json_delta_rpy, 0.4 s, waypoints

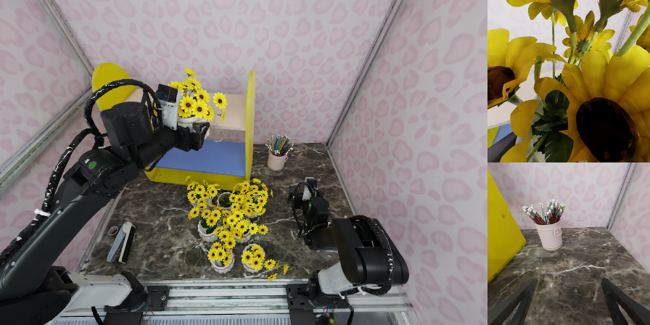R 374 -314 112, 97 -2 -25, -2 -100 -1, 94. L 370 82 479, 88 -42 -22, -43 -90 -1, 87. Camera -44 -56 799, 64 -1 -77, -1 -100 0

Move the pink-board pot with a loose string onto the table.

{"right": {"position": {"x": 0.1, "y": 0.1, "z": 0.3}, "rotation": {"roll": 0.0, "pitch": -0.1, "yaw": 0.0}}, "left": {"position": {"x": -111.9, "y": 44.6, "z": -89.8}, "rotation": {"roll": -2.2, "pitch": -6.2, "yaw": -19.5}, "grip": 0.50}}
